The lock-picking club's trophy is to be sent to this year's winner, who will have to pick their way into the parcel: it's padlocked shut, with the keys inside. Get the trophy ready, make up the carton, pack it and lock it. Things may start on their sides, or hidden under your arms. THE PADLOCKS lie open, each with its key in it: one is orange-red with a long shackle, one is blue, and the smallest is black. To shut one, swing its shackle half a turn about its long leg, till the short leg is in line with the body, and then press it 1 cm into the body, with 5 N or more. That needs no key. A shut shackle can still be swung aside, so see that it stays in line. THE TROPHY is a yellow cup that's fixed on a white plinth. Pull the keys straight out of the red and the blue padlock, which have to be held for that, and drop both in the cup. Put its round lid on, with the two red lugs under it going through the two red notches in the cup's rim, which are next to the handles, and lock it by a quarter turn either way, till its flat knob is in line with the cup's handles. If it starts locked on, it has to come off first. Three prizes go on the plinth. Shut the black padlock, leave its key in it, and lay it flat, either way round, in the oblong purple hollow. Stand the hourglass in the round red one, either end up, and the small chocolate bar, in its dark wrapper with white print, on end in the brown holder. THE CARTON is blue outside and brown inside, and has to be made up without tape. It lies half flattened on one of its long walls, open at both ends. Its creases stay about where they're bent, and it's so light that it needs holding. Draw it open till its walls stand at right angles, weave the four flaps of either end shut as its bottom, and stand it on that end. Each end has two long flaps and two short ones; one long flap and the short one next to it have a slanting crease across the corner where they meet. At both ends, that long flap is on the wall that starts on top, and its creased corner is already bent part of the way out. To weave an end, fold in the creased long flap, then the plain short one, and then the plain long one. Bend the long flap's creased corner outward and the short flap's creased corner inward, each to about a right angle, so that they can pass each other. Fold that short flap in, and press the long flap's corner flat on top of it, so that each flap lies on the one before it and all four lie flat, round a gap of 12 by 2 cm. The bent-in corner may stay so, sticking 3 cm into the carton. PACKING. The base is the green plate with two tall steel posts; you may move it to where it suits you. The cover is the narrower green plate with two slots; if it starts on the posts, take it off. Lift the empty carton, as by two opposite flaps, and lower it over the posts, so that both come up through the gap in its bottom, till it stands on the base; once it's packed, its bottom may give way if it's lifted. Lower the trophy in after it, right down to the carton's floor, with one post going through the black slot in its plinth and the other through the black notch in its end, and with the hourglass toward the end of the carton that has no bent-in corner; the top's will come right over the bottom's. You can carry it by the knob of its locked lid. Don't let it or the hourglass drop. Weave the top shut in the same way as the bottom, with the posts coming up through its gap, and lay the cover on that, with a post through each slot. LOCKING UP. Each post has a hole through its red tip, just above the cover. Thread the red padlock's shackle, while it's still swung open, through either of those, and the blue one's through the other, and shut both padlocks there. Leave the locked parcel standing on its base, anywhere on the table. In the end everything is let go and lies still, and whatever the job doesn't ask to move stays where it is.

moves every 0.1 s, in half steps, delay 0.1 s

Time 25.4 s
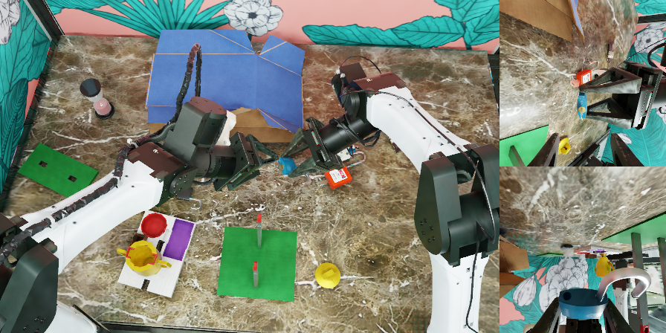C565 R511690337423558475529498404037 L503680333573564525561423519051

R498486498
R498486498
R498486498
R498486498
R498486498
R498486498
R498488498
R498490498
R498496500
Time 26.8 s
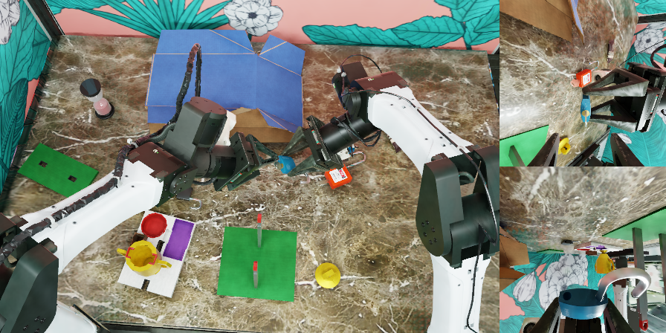C565 R510689337421557476530500404037 L503680333573564525561423519046

L537488515492508503490
L540496523498504500500
L529516512
L523520508
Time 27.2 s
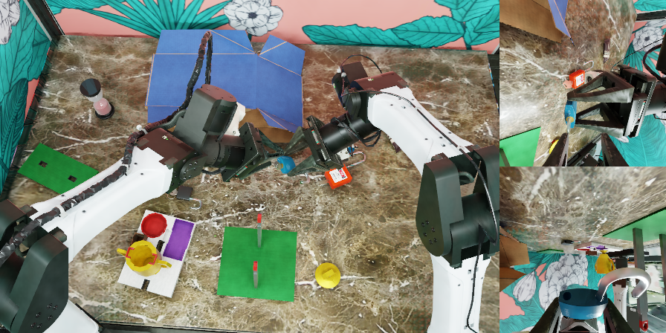C565 R510689337421557476530500404037 L507679335573565522562424519032

L517510511
L515500513
L506510506500498500500
L500524498496498504500
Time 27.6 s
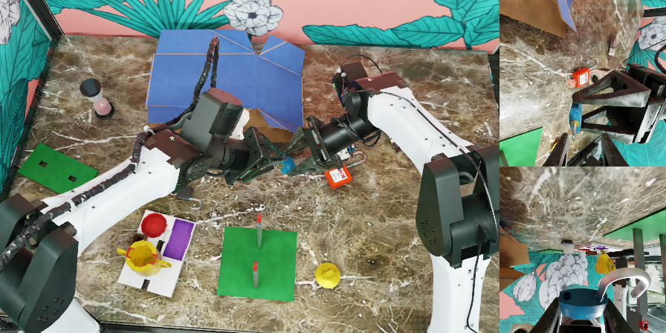C565 R510689337421557476530500404037 L508681335573566520563425520032

L500526498496500504500
L500524498
L502518502
L502516502
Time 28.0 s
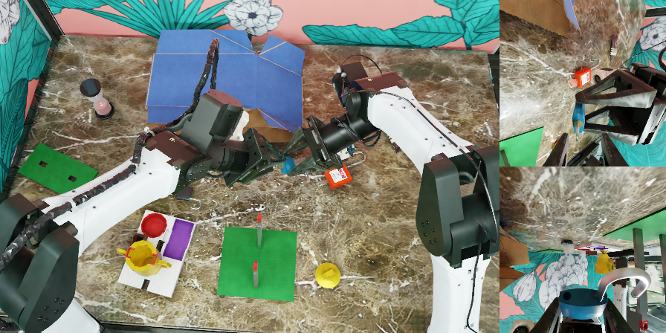C565 R510689337421557476530500404037 L508682334572566519563425521032

L502516502
L502516502
L502516502
L502516502
L502514502
L502506502
hold
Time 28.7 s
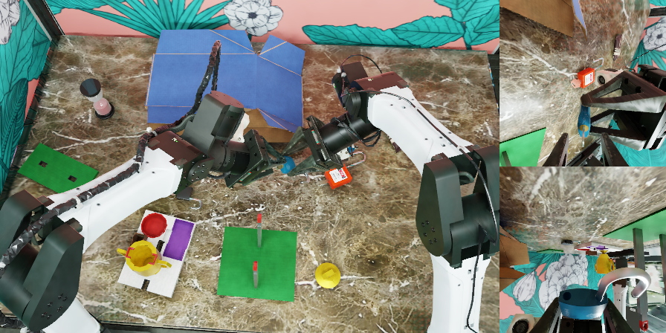C565 R510689337421557476530500404037 L508684334571568518564426522032

hold
hold
R502500494498498498490 L502498502502498500468
R503500490494498498490 L500498502502498500468
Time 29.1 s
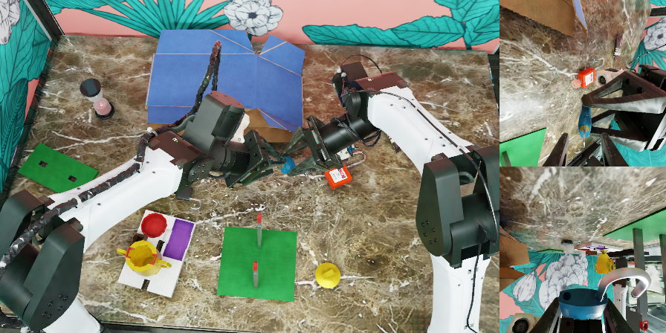C565 R510689337421557476530500404037 L508684334571568518564427522023

R503500490494498498490 L500500502500498500487
R503500492 L498500500
R502500498498500498490 L484480495500500498500
R500500502500500500490 L469460488500502496500
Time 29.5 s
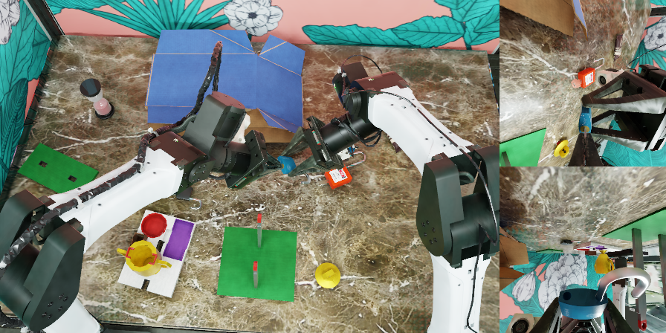C565 R511689336421557475530500405037 L508684334571568518564427521001

L461454485
L455450483500502498500
R502504502 L453454485498498500500
R502504502 L455462485496496502500
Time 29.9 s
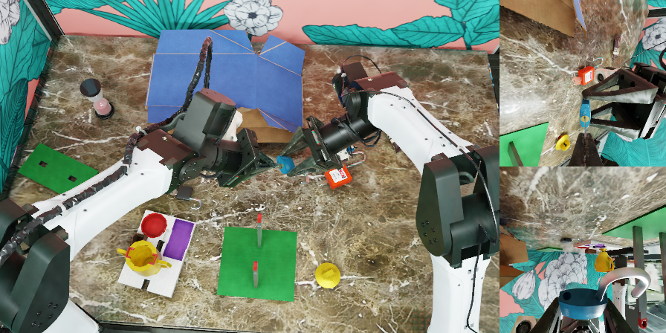C565 R510688336421556475530500405037 L504681333571568519564427522001

R504506500500500494490 L440466478493492509500
R506508500499500492490 L428468471491488515500
R537516483499498482490 L402474443480472529500
R566524469496494470490 L382482416471458542500
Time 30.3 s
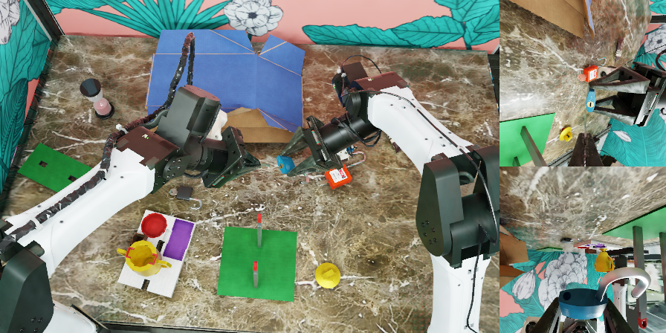C565 R510688336421556475530500405037 L497677331567571520566430527001

R605534459503490460490 L367492399463446549500
R633534457513486455490 L356502392457438551500
R647536458521482452490 L354510390453434551500
R650536462525478452490 L350512392453432551500
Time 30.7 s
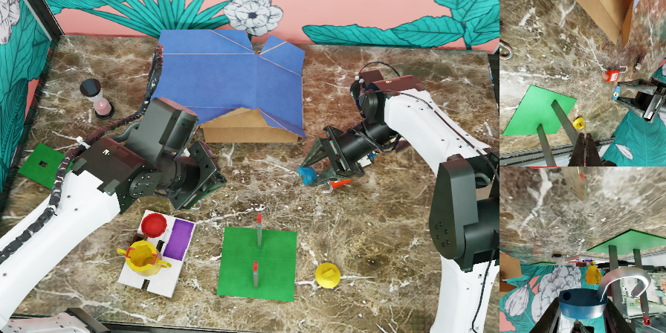C565 R524692332430567474533498406037 L480672319548584524569447550001

R650538460525476450490 L346512390452430553500
R651540456521476450490 L346512388452428553500
R653538455519476451490 L350510388453428551500
R654538459521476450490 L356504388455428549500
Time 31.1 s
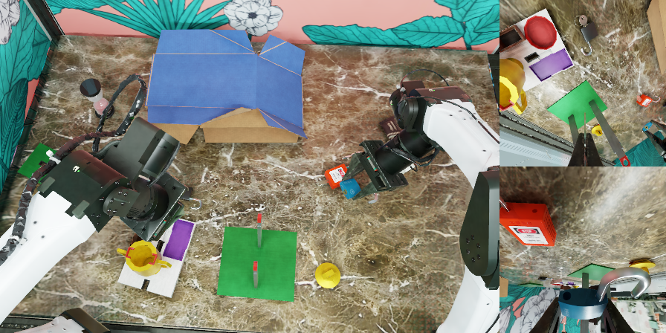C565 R545696326446581479540502408037 L462673306522596516558474577001

R654538463521474448490 L375508404461434543500
R654536463521474448490 L394516417462442537500
R654534469523476448490 L428520437470458528500
R656534471523476448490 L453518453479470519500
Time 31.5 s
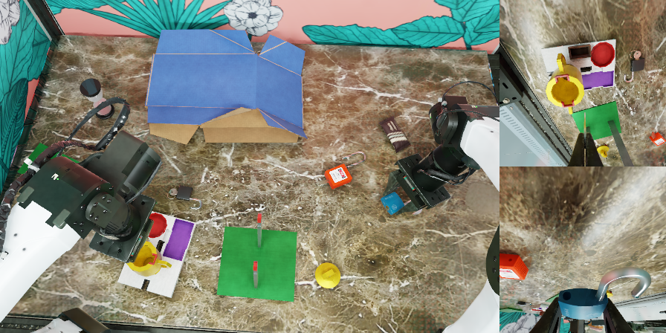C565 R565700319464592484547503412037 L448674296504600505535494593001

R625542477519480461490 L474510474489482511500
R591550486514484471490 L485506489496488506500
R551550490507488481490 L485502491498492504500
R530544494501492488490 L485502489496494504500
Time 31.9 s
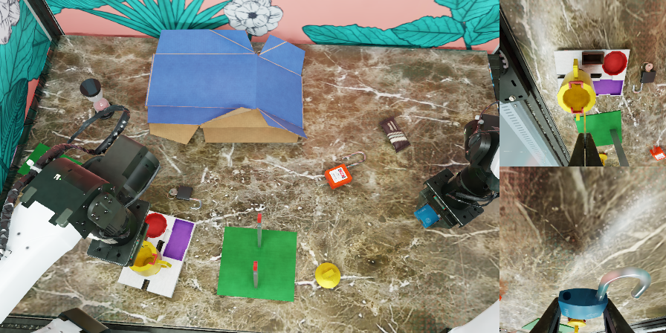C565 R581706315477597491553505415037 L446676295502600503528497596001

R522526497499494490490 L483502485494494506500
R520516495497498490490 L481500483494494506500
R520514493493498490490 L481500481492494507500
R517514491493500490490 L481500481492494507500
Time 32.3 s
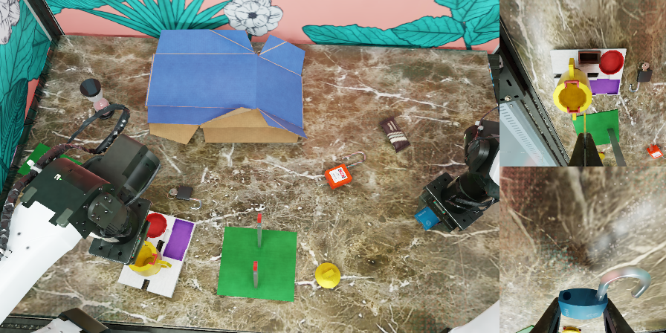C565 R582708315478597493555507417037 L447676295503600504528496596001

R517514491493500490490 L481500481492494507500
R517514491493500490490 L481500481492494507500
R517514491493500490490 L481500481492494507500
R517512491493500490490 L481500481492496507500
R515512491493500492490 L485500483494496506500
R512510493494500494490 L489500487496498504500
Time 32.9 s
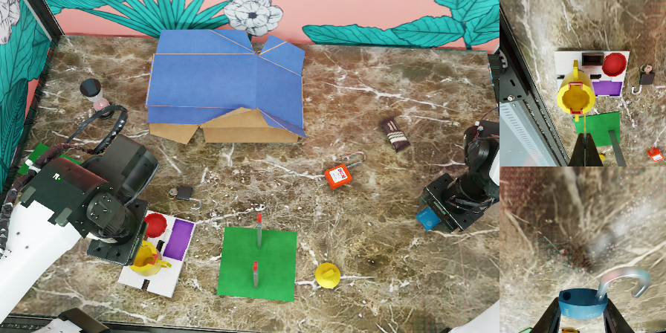C565 R582708315479598492556505417037 L446676295501600502527497596001

R510510493494500496490 L491500491
R510510493494500496490 L491502491
R508510493494500496490 L493502492
R508508495496500496490 L493502492
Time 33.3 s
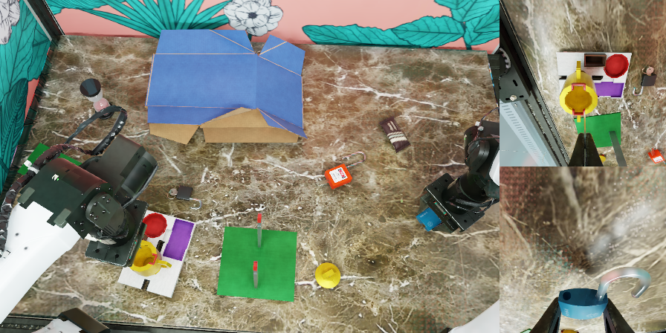C565 R583708314480598492556505417037 L445676294501600502526498597001

R508508495 L493500492
R508508495 L494500494
R508508495 L493500492
R508508495 L493500492
R506508496 L494500494
R504506496 L494500494
R502502498 L494500494
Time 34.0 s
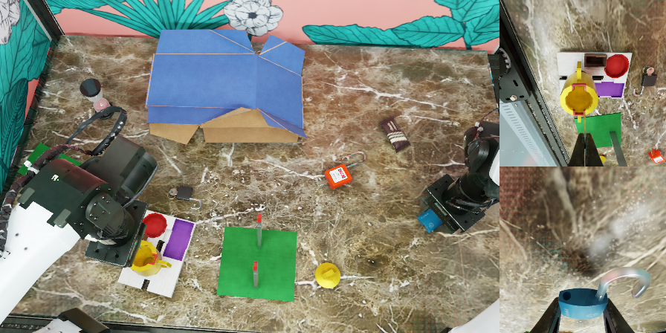C565 R583709314481598491556503417037 L445676294501600502526498597001

L494500494
L494500494
L494500494
L496500496
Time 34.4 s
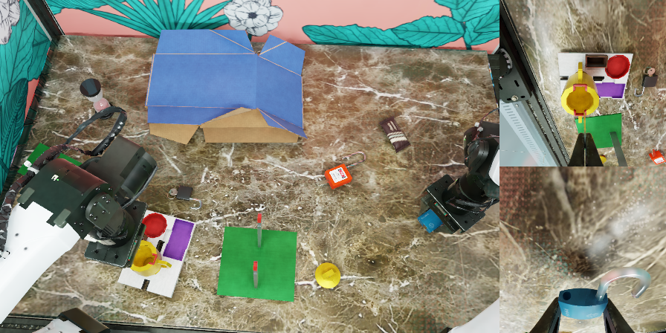C565 R584709314481598491556503417037 L445676294500600501526499597001

L498500496
hold
hold
R502510504 L505512508504500498500
R503518510504500498490 L511524519510500495500
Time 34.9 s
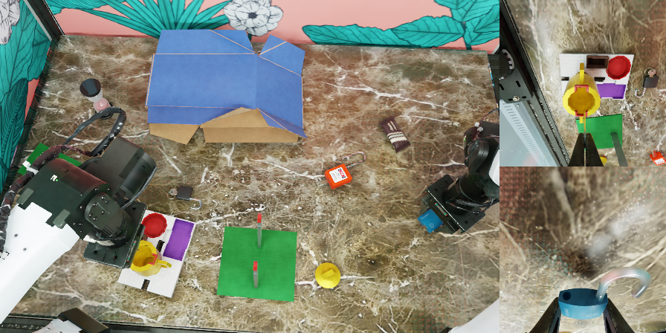C565 R584709314481598490556503417037 L444676293500600501526499597001

R503524510 L511536521510500495500
R503524508 L514540523512500495500
R500520504502500500490 L511544519510500495500
R500518500500500500490 L511544515510500495500
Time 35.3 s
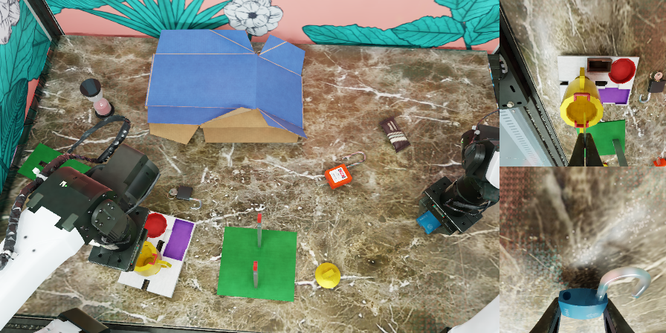C565 R584713314482598491556503417037 L444682293500600501526499597001

R498510498 L507536508504502498500
R498506496498500500490 L502528500500502500500
R498502498498500500522 L500514498500502500516
R498502498498500502522 L500508496498502500516
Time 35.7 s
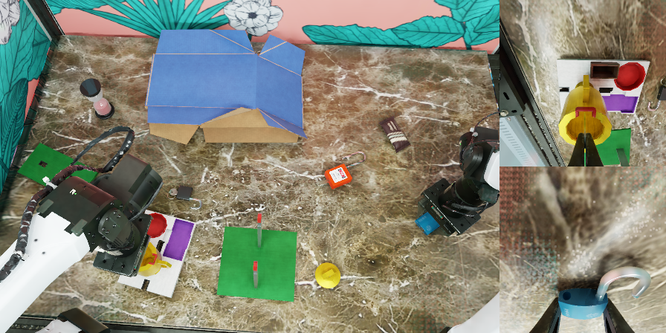C565 R584714314482598490556502417040 L444688292499600500525500597002

R498502496498500502516 L504482504502502500512
R497500492496500502500 L507458508
R500474502500500500500 L507444508
R505448512504500500500 L504442504
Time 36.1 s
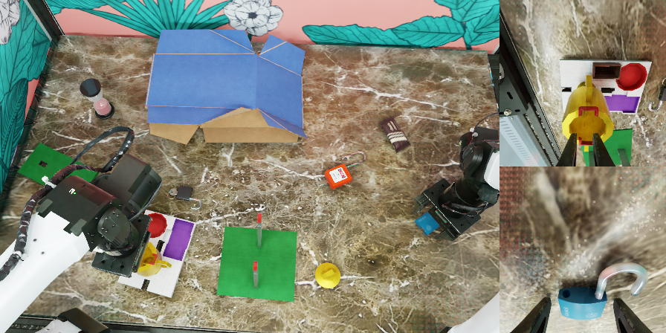C565 R584714314482598490556502417058 L444686292499600500525500597016

R507440508502500500500 L500466496
R508440505500500500500 L497484492
R506456498 L500492496
R502470494 L502494502
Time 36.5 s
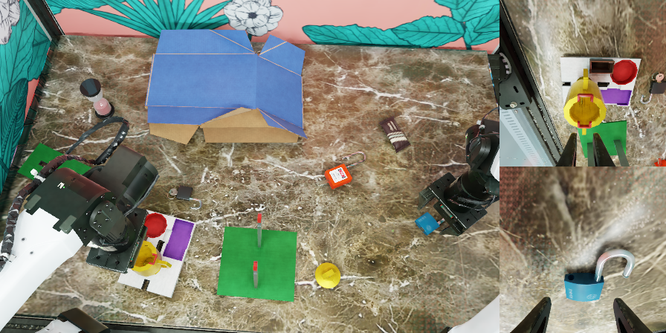C565 R585709315481598489556502417058 L444681292499600500525500597016

R502478498 L504494504
R502480504504500500500 L506494504
R503482508506500500500 L506494504
R503482510506500500500 L504494506
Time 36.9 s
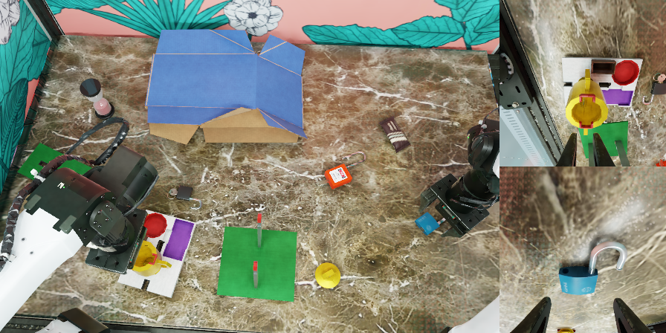C565 R585708313481597487556500417058 L443681292498600500525500597016

R503482510506500500500 L504494506
R501482510506500500500 L504494506
R501482510506500500500 L506494506
R501482510506500500500 L506494504
R501482510506500500500 L506494504
R501482510506500500500 L506494506
R501482508506500498500 L504494506
R500486506 L504494506
R500492502 L504494506
L506494504
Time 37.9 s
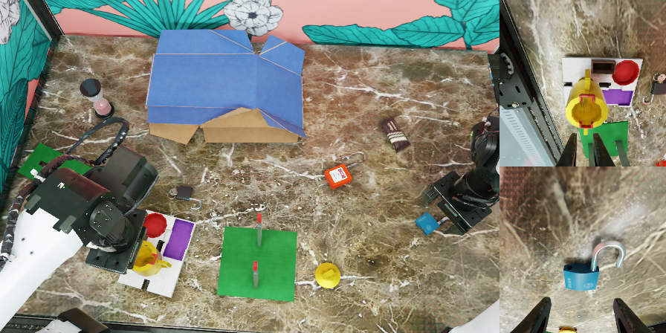C565 R585706314481598490556502417058 L443681292498600500525500597016

L506494504
L506494506
L504494506
R466496508494504506508 L531496520505522488500
R433492517487506511508 L560498534509542479500
R404482537487512511505 L579494545514566473500
R385478550485516511500 L592488552518582469500
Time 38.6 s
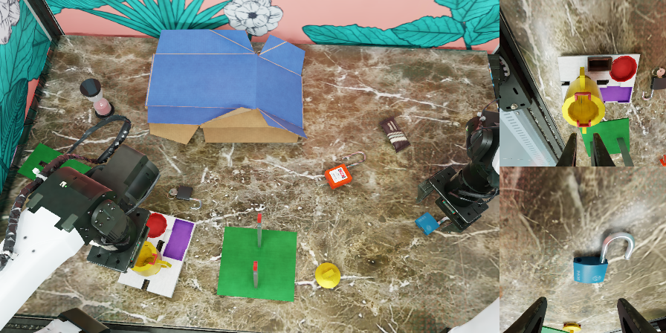C565 R581704317481598489556502417065 L446681293501600501534499594016

R379482554485522509500 L592482554524590466500
R382484560484526507500 L590478554528594468500
R384496560484528505500 L588478550532596470500
R388504562484530503500 L590476550534598472500
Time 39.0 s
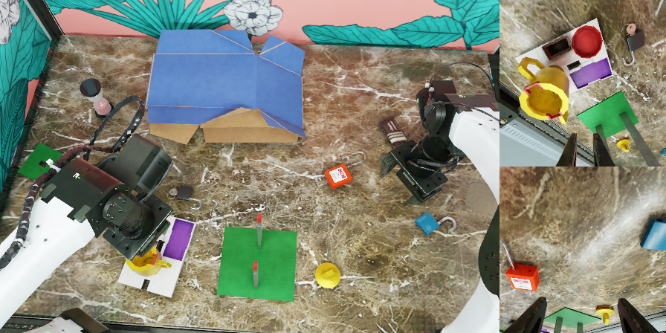C565 R562698329477597489552503415066 L455680299513599505566487574016

R400516557486528501500 L590474552538598473500
R411522552488526499500 L592472554542598473500
R444516538492522501500 L592470554544596473500
R470506528496518500500 L592468552548596473500
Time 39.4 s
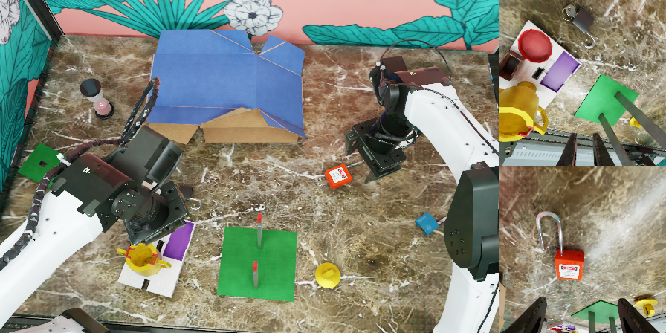C565 R546698340476597490545502410066 L463679304525596510589474537016

R489504513496512500500 L592466554550596474500
R494508506496508500500 L594464554554596474500
R496518500494506500500 L594460554556594476500
R498520498494504500500 L596458554560594474500
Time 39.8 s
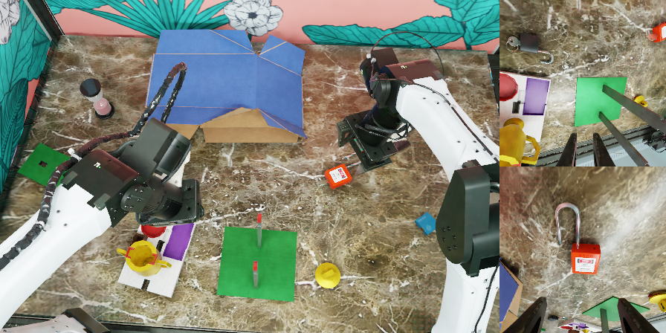C565 R544696343475597493540503409066 L472678309536593513593465493016

R496520498494502500500 L596456552562592476500
R498522498494502500500 L596456552564592476500
R496520498494502500500 L596454552566592475500
R496520498494502500500 L594452552570590475500
